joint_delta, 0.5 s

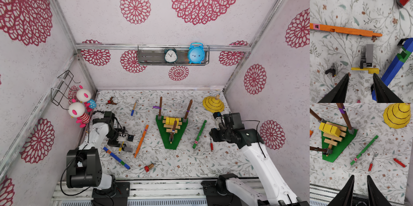R joints 7 61 60 -62 -3 -1, 243 -265 197, 47 10 -88, 17 -98 -2, 29. L joints 2 87 57 -60 15 102, 250 272 78, 1 -26 -97, -98 19 -6, 55. Camera -93 83 909, 62 -3 -79, -2 -100 2

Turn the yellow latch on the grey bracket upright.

R500501515500522509501 L502504494472502506501
